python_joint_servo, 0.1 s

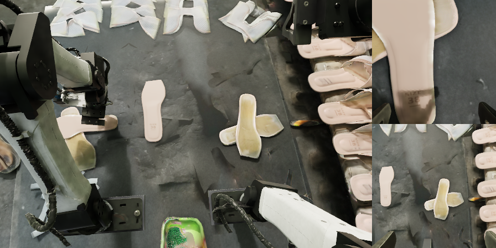R joints -13 76 98 -84 -5 -12, 268 -232 503, 47 -2 -88, 0 -100 2, 94. L joints 5 131 57 -12 -21 -82, 333 275 63, 4 36 -93, 100 -4 3, 93. Camera 46 -8 749, 30 -5 -95, -6 -100 3
right.servo_j([-0.230, 1.325, 1.706, -1.469, -0.089, -0.206])
right.gripper.move(0.094)
left.servo_j([0.090, 2.284, 1.003, -0.205, -0.360, -1.433])
left.gripper.move(0.093)

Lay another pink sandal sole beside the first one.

left.servo_j([0.108, 2.318, 1.031, -0.303, -0.392, -1.516])
left.gripper.move(0.094)
